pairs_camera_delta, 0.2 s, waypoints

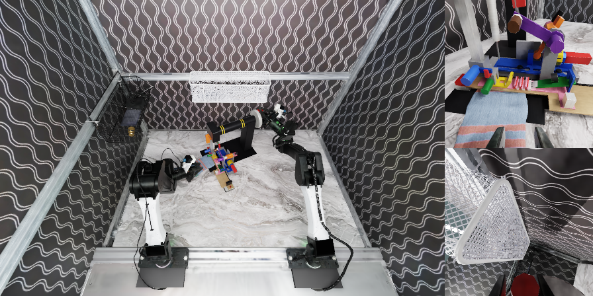R 200 -201 988, -70 -70 11, -14 30 94, 26. L -126 102 1007, 81 -29 50, 55 65 -52, 28. Camera 900, 0 -63 -78

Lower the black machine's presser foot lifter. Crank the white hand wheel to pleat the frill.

R: position x=+1 y=+0 z=+1 rotation rx=-1.0 ry=-0.5 rz=+0.1 grip=+20 | L: position x=+0 y=+0 z=+0 rotation rx=-0.2 ry=+0.0 rz=+0.0 grip=-1
